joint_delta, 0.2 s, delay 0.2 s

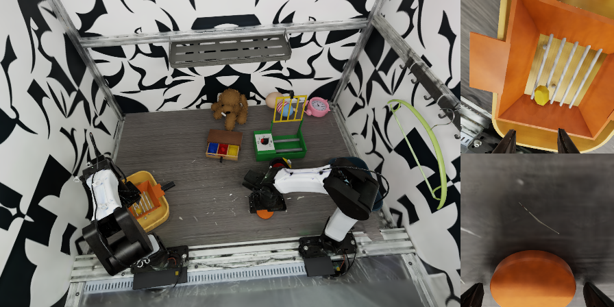R joints 53 95 49 -44 0 52, 155 -99 19, -1 0 -100, 1 -100 0, 86. L joints 26 73 54 -71 0 -15, 170 398 119, -1 0 -100, 70 -72 0, 34. Camera -181 50 940, 56 -3 -83, -8 -100 -2

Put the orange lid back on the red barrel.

R500500500500500500489 L496512448568504494499
